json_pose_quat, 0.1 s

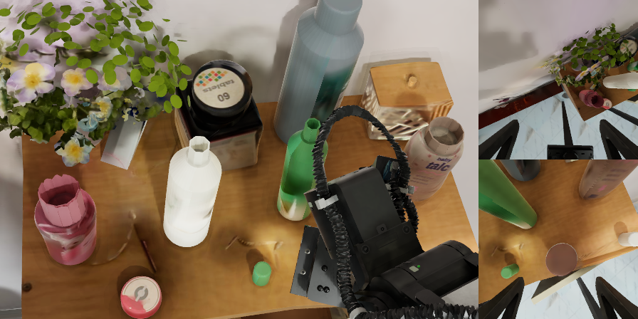R 314 -72 80, 49 6 -87, 10 -100 -1, 82. L 275 355 323, 48 1 -87, 1 -100 0, 94. Camera -9 13 759, 51 9 -85, 29 -95 8
{"right": {"position": [0.314, -0.072, 0.080], "rotation": [0.016, -0.965, -0.046, -0.257], "gripper": 0.082}, "left": {"position": [0.275, 0.355, 0.323], "rotation": [0.002, -0.968, -0.002, -0.250], "gripper": 0.094}}

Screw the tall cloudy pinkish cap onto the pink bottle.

{"right": {"position": [0.319, -0.069, 0.076], "rotation": [0.020, -0.964, -0.049, -0.261]}}
